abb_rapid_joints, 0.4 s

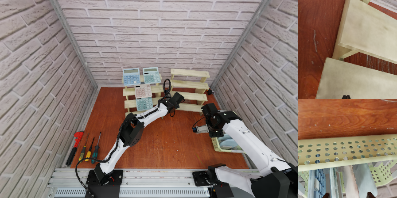R joints 7 72 60 -71 27 -80, 229 -341 151, 18 -43 -89, 98 4 18, 36. L joints -48 137 122 -32 -21 -54, 459 -118 112, 68 -22 -70, 9 -92 38, 0. Camera -48 60 799, 63 0 -78, 0 -100 1
T_ROB_R: MoveAbsJ [6.5,72.1,59.6,-70.7,27.4,-80.3], vmax, fine, tool0;
T_ROB_R: g_MoveTo 36.3;
T_ROB_L: MoveAbsJ [-48.4,137.1,121.5,-32.1,-21.1,-54.0], vmax, fine, tool0;
T_ROB_L: g_MoveTo 0.0;

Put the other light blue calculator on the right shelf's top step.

T_ROB_R: MoveAbsJ [2.1,73.1,61.9,-85.2,34.2,-76.8], vmax, fine, tool0;
T_ROB_R: g_MoveTo 35.7;
T_ROB_L: MoveAbsJ [-48.8,139.5,125.1,-31.5,-23.7,-52.7], vmax, fine, tool0;
